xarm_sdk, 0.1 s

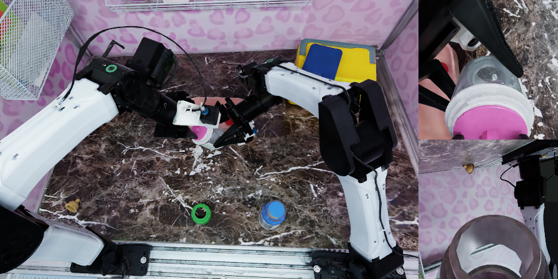R 297 39 149, -49 83 -26, -87 -45 19, 66. L 286 79 199, 10 -49 -87, -96 19 -22, 38. Camera -4 -8 699, 46 9 -88, 4 -100 -8
right.set_servo_cartesian([297.4, 39.2, 148.6, 143.6, 71.1, -97.6])
right.set_gripper_position(602)
left.set_servo_cartesian([286.2, 79.3, 198.8, -165.9, -26.7, -107.5])
left.set_gripper_position(347)

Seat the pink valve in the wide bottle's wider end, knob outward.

right.set_servo_cartesian([297.5, 39.2, 148.6, 143.8, 71.1, -97.4])
right.set_gripper_position(224)
left.set_servo_cartesian([287.4, 79.0, 196.8, -166.3, -26.4, -107.3])
left.set_gripper_position(350)
